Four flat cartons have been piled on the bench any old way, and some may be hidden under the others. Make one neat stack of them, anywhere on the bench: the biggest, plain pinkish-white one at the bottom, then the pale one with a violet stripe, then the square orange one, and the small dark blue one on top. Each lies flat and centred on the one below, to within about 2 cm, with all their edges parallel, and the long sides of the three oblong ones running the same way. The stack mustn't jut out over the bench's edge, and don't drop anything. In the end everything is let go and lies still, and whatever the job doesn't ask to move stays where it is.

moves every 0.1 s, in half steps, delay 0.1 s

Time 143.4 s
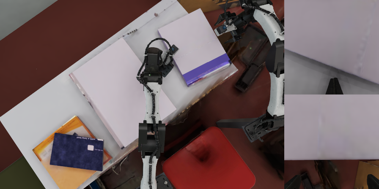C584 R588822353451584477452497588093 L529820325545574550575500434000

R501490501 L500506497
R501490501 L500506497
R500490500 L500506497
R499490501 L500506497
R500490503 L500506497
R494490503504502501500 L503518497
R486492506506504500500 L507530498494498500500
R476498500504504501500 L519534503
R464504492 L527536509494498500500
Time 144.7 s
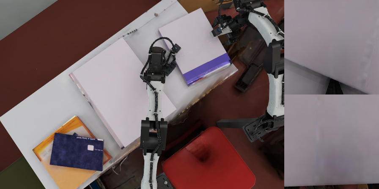C584 R585826351453585476454499589093 L532825327544574551576500435000

R443460464492490520500 L579468502512522487500
R429454453488488527500 L599452504518528481500
R424452449484488529500 L609442503520532481500
R420450445483488530500 L619430501523534478500
R420450445483488530500 L616432501523534478500
R420450445483488530500 L616432501523534478500
R421450447483488530500 L616432501523534478500
R421450447483488530500 L616432501523534478500
R421450447483488530500 L615432502523534478500
R421450447483488530500 L616432501523534478500
R421450447483490530500 L616432501523534478500
R421450447483490530500 L615432502523534478500
R419430447487488534500 L615432500520534478500
R417412448492486541500 L616434498519536477500
R417392445486488550500 L616372504527536476500
R418374444481488556500 L618312508537538474500
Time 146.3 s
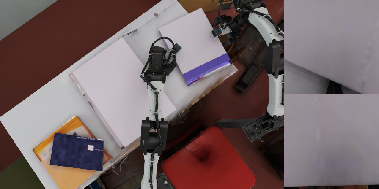C584 R585825350453585476453499588093 L532825327544574551576500435000

R417364445480488557500 L614298507540538474500
R417356451483490557500 L608284510543538474500
R412362451488488551500 L602284510544538473500
R409368451491490549500 L597286510547538473500
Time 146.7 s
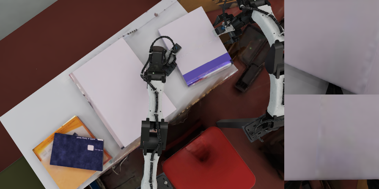C584 R584817349447580473452498588093 L532822326544576548576498435000

R410384453492490544500 L598294512547538473500
R412396454492490544500 L600302513547538473500
R415408454490490543500 L601312511547538473500
R415414454489490541500 L602316513547538473500
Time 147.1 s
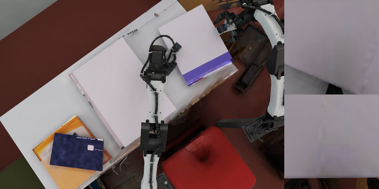C584 R584813349446580474452496587093 L532820326544576549576498435000

R416416455490490540500 L602316513547538473500
R416416455490490540500 L602316513547538473500
R416418455490490540500 L602316513547538473500
R416416455490490540500 L602316513547538473500
R403410443486490539500 L593312502546538471500
R390402431483490539500 L587310491544540470500
R369380415480488542500 L562300471541540470500
R352360401479488543500 L543292456541538470500
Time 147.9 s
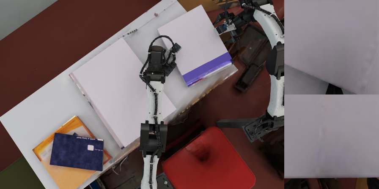C584 R581811348446579473451496587093 L529818324544576548576498435000

R333344387478484548500 L523284440540536471500
R322334380478484550500 L509282432541534473500
R312340379482482555500 L498294428541534473500
R310352379484480556500 L494312427541536473500
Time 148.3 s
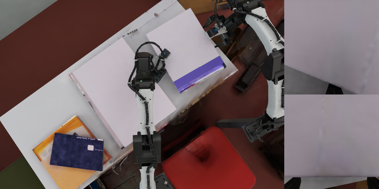C584 R566800339443576468447495585093 L515806312542576550578498438000

R308378372481478553500 L491340424541536473500
R309400365479476552500 L487364423540534474500
R307438361472474548500 L485382419540532474500
R306468359465474547500 L483388419539532476500
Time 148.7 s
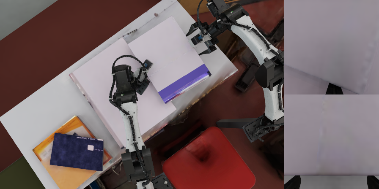C584 R546795327440572464443494582093 L496801298540575552581497441000

R307462358465472552500 L483392421539532476500
R309460359465468555500 L481394426540530474500
R314456356466466558500 L483398427540528474500
R321450354466464558500 L484402428539528473500
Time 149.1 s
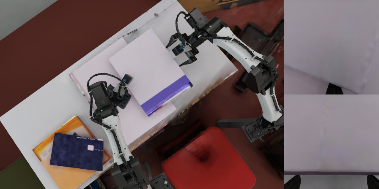C584 R525798315437563455439496579093 L477802283538576553584496445000

R333446354468464558500 L486418441537526472500
R345446355471462558500 L488438454533522470500
R367452364477462552500 L506452464531520469500
R386460373481462547500 L522464474528520466500
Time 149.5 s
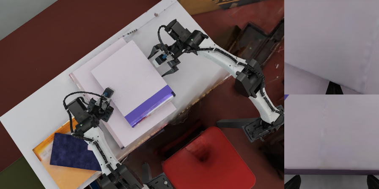C584 R508801304433552448437496578093 L461802271536574556586498449000

R413478385483464539500 L539474496530522470500
R436492389486466533500 L549482509531522472500
R451490400487468532500 L560482517529520472500
R459486408488470530500 L563480520527520473500
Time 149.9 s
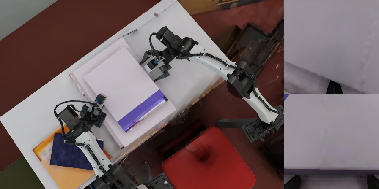C584 R502807301433550446436498577093 L456807268536574557586498449000

R464486415488472527500 L564478519524518474500
R468492419488472525500 L562476516523518475500
R470496423490474523500 L560472515520516475500
R473500423490474520500 L560474512517516475500
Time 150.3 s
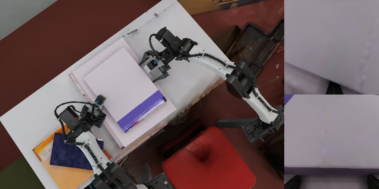C584 R502808301432549446436497577093 L455809268535574558586499449000

R473500423488474519500 L560474512517516475500
R473500423489474517500 L563472512517516475500
R473500423489476517500 L563472512517516475500
R473500423489476517500 L563472512517516475500
R473500423489476517500 L563472512517516475500
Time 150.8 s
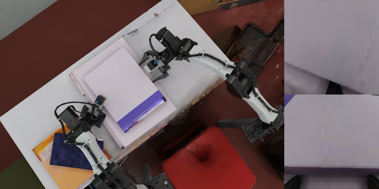C584 R502808301432549446436497577093 L455809268535574558586499449000

R473500423489476517500 L563472512517516475500
R473500423489476517500 L563470512517516475500
R474500422489476517500 L563470512517516475500
R475474436494478519500 L559460513518516478500
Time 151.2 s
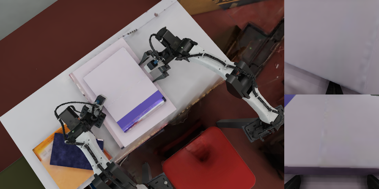C584 R502808301432549446436496577093 L455809268535574558586499449000

R477448449499482518500 L554450515518514484500
R486456462499486516500 L540456507514512488500
R495464476499490510500 L525462499511508491500
R507452490500492511487 L512464490507506493500
R520440502502496510487 L501466479505506494500
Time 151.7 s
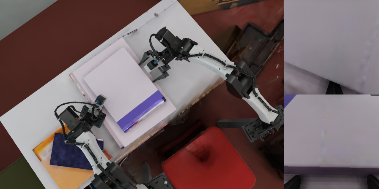C584 R502808301432549445436498577088 L455810268535574558586499449000

R527430514507500510460 L493454472501506496500
R535418527514504508460 L489446465497506497500
R548412536516510504460 L490434464496508499500
R561414543515514498460 L497430459490510499500
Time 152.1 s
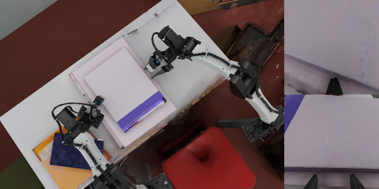C584 R506801302432550447438497578034 L452805267534574558585502447000

R583430546511516491466 L503440459486516501519
R597442548509518487487 L505450459484518499519
R610458552509520484500 L501472452482524499540
R617464553511522483500 L495492444479526499540
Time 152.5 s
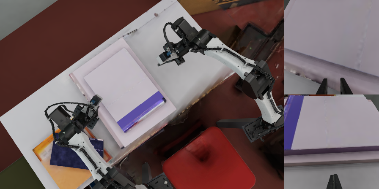C584 R519793310431557456446500584000 L449797266534578553581506441031

R617464553512520484500 L486512435477530501540
R615464552512520484500 L482520431476532502540
R615464552512520487500 L477522433476532502530
R617466548511520485500 L477522433478532504514
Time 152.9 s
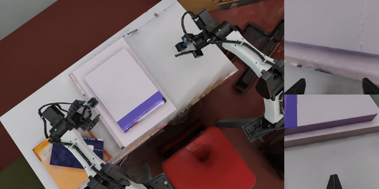C584 R537789320432565467459503591000 L443801262535584542572505431092

R608468545511518485500 L480522439479530502500
R599468543511516488500 L482524446480526504500
R575474534510512493500 L494536462485522502500
R553478528510508495500 L506550476487516499500
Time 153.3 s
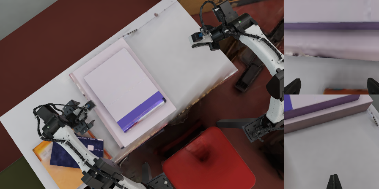C584 R553786328434571477471504595000 L438807259533589532563505423094

R526488516507502498500 L516548485491510495500
R507494507506500500500 L524550492493504493500
R499494504506498503500 L531540490493504490500
R497496506504498504500 L535528489494504489500
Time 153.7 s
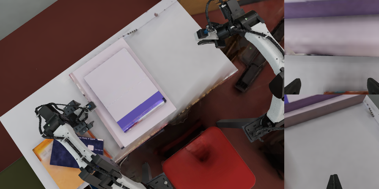C584 R556786330435573478473505596000 L438815259533590530561504421094

R496494504504498504500 L529514489494502489500
R496494504504498504500 L525506485494502489500
R497494503504498504500 L522502482494500489500
R496494504504498504500 L522502482492500488500
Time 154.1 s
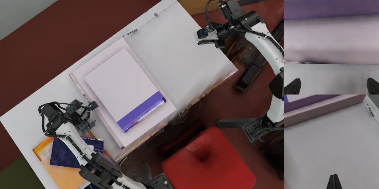C584 R556786330435573478473505596000 L438817260533590530560504420094

R496494504504498504500 L523502481492500488500
R496494504504498504500 L525502482492500488500
R496494504504498504500 L523500481492500488500
R497494506504498504500 L523500481492500488500
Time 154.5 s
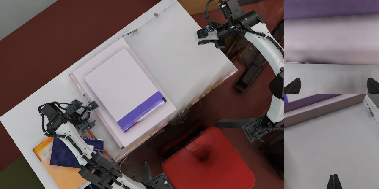C584 R556786330435573478473505596000 L438817260533590530560504420094

R496494504504498504500 L523498481494500489500
R497496503504498504500 L523498481492500488500
R497494503504498504500 L523500481492500488500
R497494503504498504500 L523498481492500488500
R497494503504498504500 L523498481492500488500
R497496503504498504500 L523498481492500488500
R496494504504498504500 L523498481492500488500
R497496503 L523498481492500488500
R497496503 L523498481492500488500
R497496503 L522498482494500489500
R499496501 L519498485495500490500
R497496503 L515500489495500493500
R497496503 L512498492
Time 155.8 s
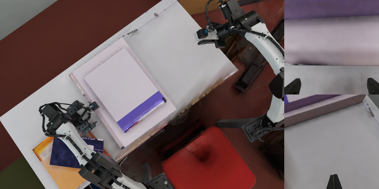C584 R556786330435573478473505596000 L440817258535589527561501420094

R499496501 L510498493
R499496501 L508498494
R497496503 L508498494
R499496501 L508498494
R499496501 L513502498
R499496501 L518506501500500494500
R497496503 L527514509
R497496503 L532518519
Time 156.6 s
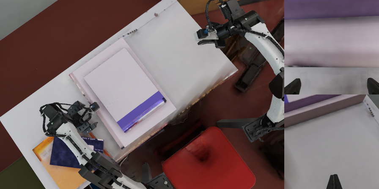C584 R556786330435573478473505596000 L442819257537589525560497420094

R499496501 L532514524
R499496501 L527506527506498500500
R499496501 L522494526508498497500
R499496501 L528482529511502494500
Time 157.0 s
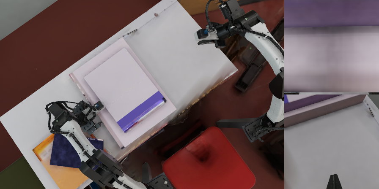C584 R556786330435573478473505596000 L445822258538589523561495421094

R499496501 L537476534512504490500
R499496501 L546472542516504485500
R499496501 L556458560525502485500
L568444579532502483500
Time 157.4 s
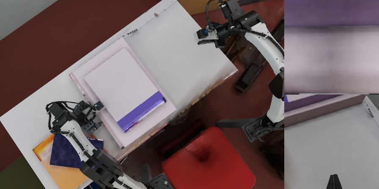C584 R556786330435573479472503596000 L445822258538589523561495421094

L582436594536502482500
L591428602539502481500
L595430598538502483500
L593432594536502482500
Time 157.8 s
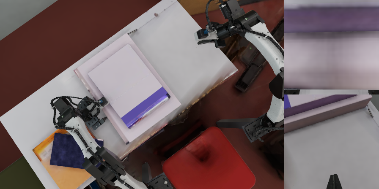C584 R556786330435573479472503596000 L453821266542586528561496421094

L590434588535504483500
L587438586533504482500
L588438584533504482500
L588438584532504483500
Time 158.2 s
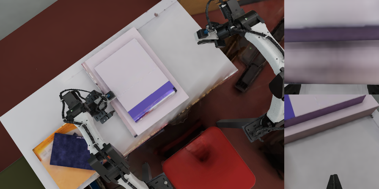C584 R555786330434572478472503596000 L461820273545583532561497421094

L591438584532504483500
L591438584531506485500
L593442583529506483500
L594446581528506485500
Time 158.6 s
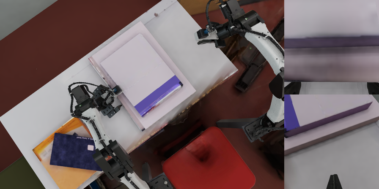C584 R556786330434572478472503596000 L469820280547581534562497421094

L594460578525506482500
L597476575522506482500
L595474580522508482500
L594472584523508483500
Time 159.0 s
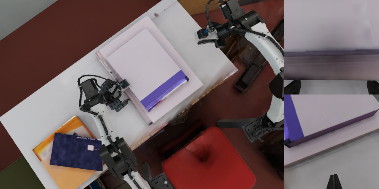C584 R556786330434572478472503596000 L478819286550579536562497421094

L593470585523508483500
L593468588525510485500
L594466590526510483500
L594466587528510485500
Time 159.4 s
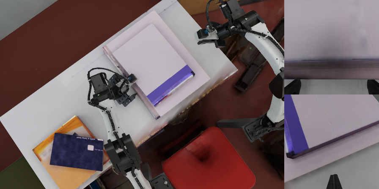C584 R556786330434572478472503596000 L486820293552577537562496422094

L594464587528510485500
L595464585526510486500
L597464587526510486500
L598462585526510486500
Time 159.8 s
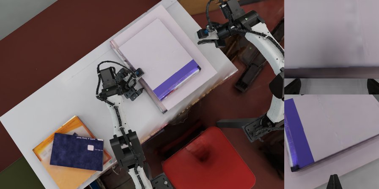C584 R556786330434572478472503596000 L494820299553576538562496422094

L598462585528512488500
L598464582528512488500
L587466574526512489500
L578470566525512490500
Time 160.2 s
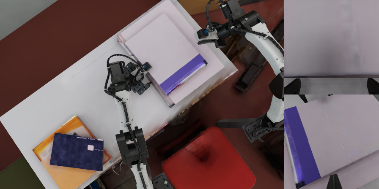C584 R556786330434572478472503596000 L503819306555574540562496421094

L550464543520510494500
L524458525517506496500
L503464506511504500500
L487472488506502503500
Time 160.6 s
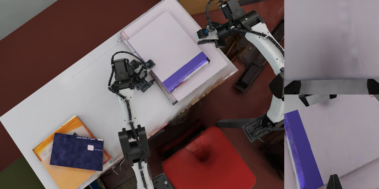C584 R556786330434572478472503596000 L504820308555573540562496421094

L482474487
L477474490506500503500
L479462502510500504500
L478458509514500505500
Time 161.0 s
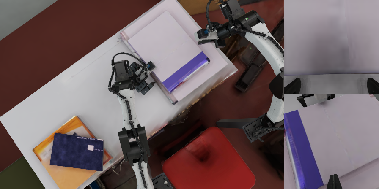C584 R556786330434572478472503596000 L505822305556575536561492421094

L479456511514500505500
L481456512516502504500
L482456513516502504500
L482456513517500505500
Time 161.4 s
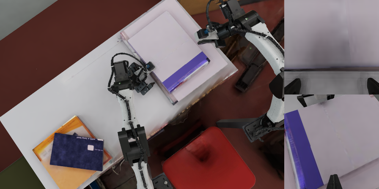C584 R556786330434572478472503596000 L505822304556575536561492421094

L482456516517500505500
L482456516517500505500
L482454516517500505500
L482454516517500505500
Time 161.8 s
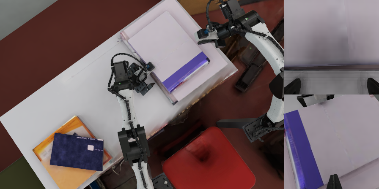C584 R556786330434572478472503596000 L504822304556575536561492421094

L482454516517500505500
L482454516517500505500
L482454516517500505500
L484456515516500504500
L488460513513500504500
L495474512510502504500
L499488510507502501500
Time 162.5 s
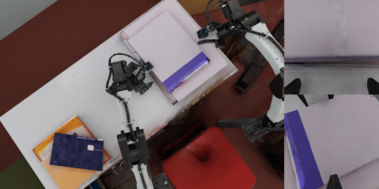C584 R556786330434572478472503596000 L502818305555574539562496422094

L500492508506502503500
L500492508
L500492508
L499492507
L500492508
L500492508
L500492508
L499492507
R496510499497498500500 L499494507501500499500
R493518499 L499494504496500496500
R493516499 L496488510495500493500
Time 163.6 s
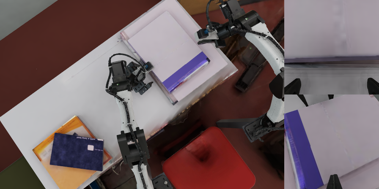C584 R556786330434572478472503596000 L502818305555574539561496421094

R493516499496498499500 L492482514497500492500
R491514498 L502488518495500490500
R491516498 L513500518491498489500
R491516498 L524516522490498491500
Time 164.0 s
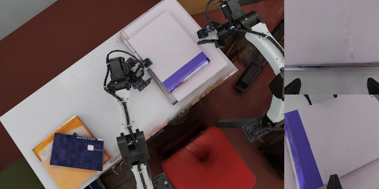C584 R556786330434572479472503596000 L501809309554572543562501421094

R493516499 L532532524490498493500
R493516499 L539538525491498495500
R493516499 L549538529494500495500
R491516498 L551534530494500495500
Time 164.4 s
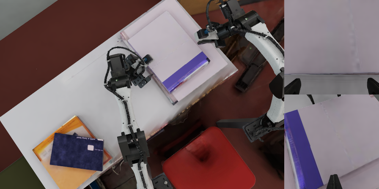C584 R556786330434572479472503596000 L503808312554572543562500422094

R491516498 L545532536
R493516499 L548534536
R494514500 L552534535
R494516500 L552536529496502496500
